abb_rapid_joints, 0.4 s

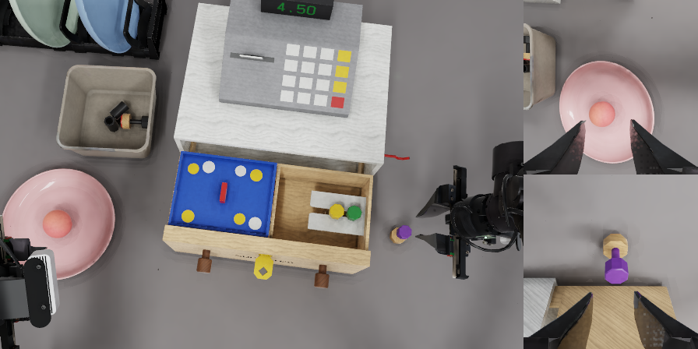R joints -7 99 77 -66 -28 87, 322 -262 95, 2 41 -91, -100 5 0, 32. L joints 12 56 65 -74 16 95, 215 302 201, 41 -17 -90, -91 -11 -40, 32. Camera 160 5 907, 28 0 -96, 6 -100 2
T_ROB_R: MoveAbsJ [-7.0,98.7,77.3,-66.0,-27.8,87.2], vmax, fine, tool0;
T_ROB_R: g_MoveTo 31.8;
T_ROB_L: MoveAbsJ [11.6,56.2,64.8,-73.7,16.4,95.1], vmax, fine, tool0;
T_ROB_L: g_MoveTo 32.2;

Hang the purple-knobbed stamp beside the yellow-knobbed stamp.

T_ROB_R: MoveAbsJ [-5.9,99.5,73.4,-60.8,-27.5,88.7], vmax, fine, tool0;
T_ROB_L: g_MoveTo 31.9;
